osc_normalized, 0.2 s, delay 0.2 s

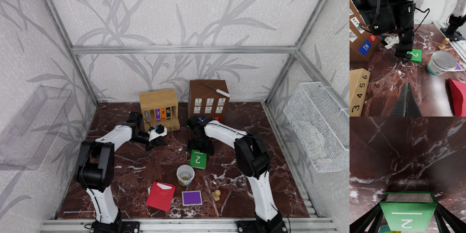R 351 -76 14, -3 2 -100, -18 -98 -1, 92. L 348 102 124, 0 -88 -48, -100 0 0, 0. Camera -119 59 889, 64 0 -77, -1 -100 0

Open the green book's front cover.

[0.010, 0.002, 0.171, 0.003, -0.005, 0.000, -0.99, 0.014, -0.137, 0.119, -0.018, -0.031, -0.066, 1.00]
